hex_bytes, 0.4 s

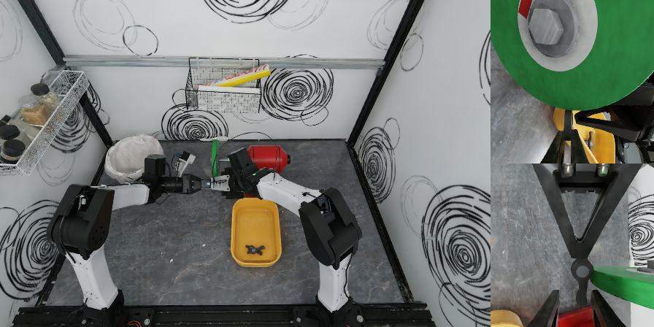R -76 745 530, -55 72 42, -6 -54 84, 32. L -132 745 531, 93 29 23, 37 -78 -51, 8. Camera 883, 1 76 64, 100 -1 0

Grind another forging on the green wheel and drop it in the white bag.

7556C0690909765803A2080487965F87881F7F9FFF
